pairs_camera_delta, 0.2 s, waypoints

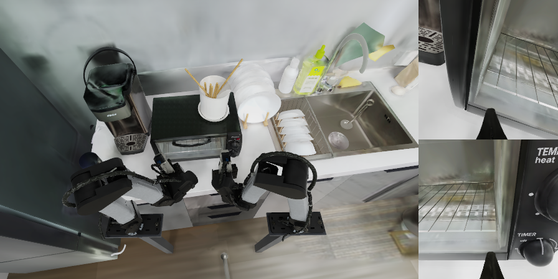R 51 78 924, -12 -72 68, 99 -8 9, 0. L -169 94 926, -25 -61 75, 90 -43 -4, 0. Camera 899, -1 -54 -84

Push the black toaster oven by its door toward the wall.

R: position x=-13 y=-12 z=+3 rotation rx=-0.4 ry=-0.5 rz=-2.0 | L: position x=+7 y=-15 z=-1 rotation rx=+2.8 ry=+5.4 rz=-3.0
